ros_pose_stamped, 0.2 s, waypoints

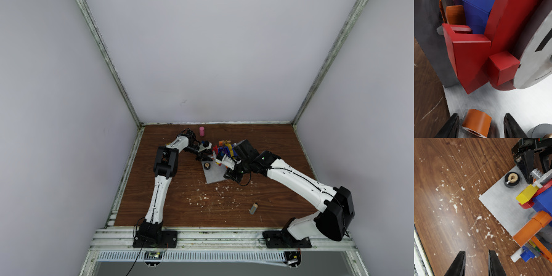R 245 -33 188, 20 50 -84, 88 -47 -7, 26. L 446 37 38, -21 -91 -35, -97 23 -1, 50. Camera -130 49 910, 64 2 -77, 0 -100 -2
right_pose: {position: {x: 0.2452, y: -0.0332, z: 0.1879}, orientation: {x: -0.827, y: -0.487, z: -0.223, w: 0.173}}
right_gripper: {position: 0.0262}
left_pose: {position: {x: 0.4456, y: 0.0373, z: 0.0384}, orientation: {x: 0.509, y: -0.646, z: 0.354, w: 0.444}}
left_gripper: {position: 0.0499}

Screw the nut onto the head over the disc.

right_pose: {position: {x: 0.2453, y: -0.0330, z: 0.1878}, orientation: {x: -0.827, y: -0.487, z: -0.222, w: 0.173}}
right_gripper: {position: 0.0260}
left_pose: {position: {x: 0.4486, y: 0.0339, z: 0.0316}, orientation: {x: 0.513, y: -0.643, z: 0.356, w: 0.444}}
left_gripper: {position: 0.0496}
